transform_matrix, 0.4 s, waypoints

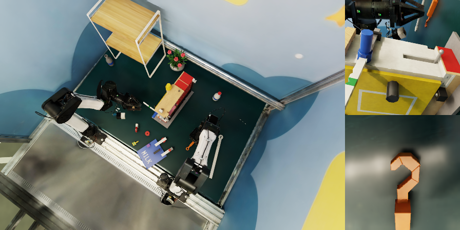R 299 -274 43, -22 6 -97, -20 -98 -1, 30. L 284 111 113, 17 -98 -9, -25 5 -97, 49. Camera 183 -180 1007, 18 11 -98, 53 -84 1
right matrix: 0.954 -0.198 -0.225 0.299 -0.191 -0.980 0.055 -0.274 -0.231 -0.010 -0.973 0.043; gripper: 0.030
left matrix: -0.953 -0.252 0.166 0.284 -0.184 0.047 -0.982 0.111 0.240 -0.967 -0.091 0.113; gripper: 0.049

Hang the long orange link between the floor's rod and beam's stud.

right matrix: 0.950 -0.189 -0.248 0.290 -0.184 -0.982 0.044 -0.271 -0.252 0.004 -0.968 0.022; gripper: 0.031
left matrix: -0.955 -0.244 0.167 0.283 -0.184 0.052 -0.981 0.111 0.231 -0.968 -0.095 0.113; gripper: 0.050
